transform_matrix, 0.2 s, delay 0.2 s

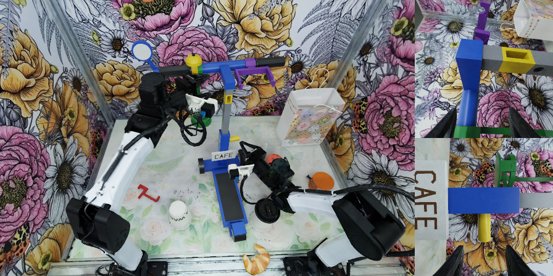R 377 -79 208, 85 52 1, 0 -1 100, 49. L 434 58 459, 61 -79 -1, -10 -6 -99, 62. Camera -109 72 860, 64 -2 -77, -3 -100 0
right matrix: -0.522 -0.003 0.853 0.377 0.853 -0.005 0.522 -0.079 0.003 1.000 0.005 0.208; gripper: 0.049
left matrix: -0.785 -0.096 0.612 0.434 -0.609 -0.060 -0.791 0.058 0.113 -0.994 -0.012 0.459; gripper: 0.062

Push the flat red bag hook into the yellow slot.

right gripper: 0.050
left matrix: -0.533 -0.238 0.812 0.418 -0.759 -0.289 -0.583 0.093 0.374 -0.927 -0.027 0.454
